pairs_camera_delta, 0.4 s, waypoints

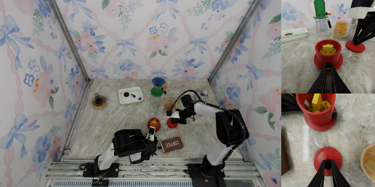R 235 201 924, -48 54 69, 1 -78 63, 18. L 81 259 884, 30 -58 76, 95 24 -18, 13. Camera 879, 1 -63 -78

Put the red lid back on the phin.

R: position x=-16 y=-36 z=-53 rotation rx=+1.1 ry=-1.3 rz=-1.2 grip=-18 | L: position x=+0 y=+0 z=+0 rotation rx=+0.0 ry=+0.0 rz=+0.1 grip=-13
